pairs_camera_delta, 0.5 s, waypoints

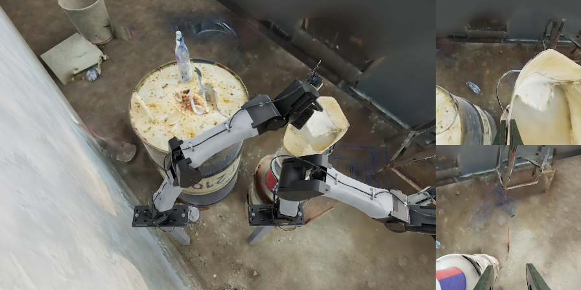R 572 185 777, 62 -6 78, 50 80 -33, 34. L 260 -119 770, 57 -26 78, 71 64 -31, 6. Camera 1842, -1 -46 -89

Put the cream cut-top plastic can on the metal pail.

R: position x=+0 y=+0 z=+0 rotation rx=+0.1 ry=-0.1 rz=+0.1 grip=+1 | L: position x=+4 y=+2 z=+7 rotation rx=-0.3 ry=-0.7 rz=+0.4 grip=-6
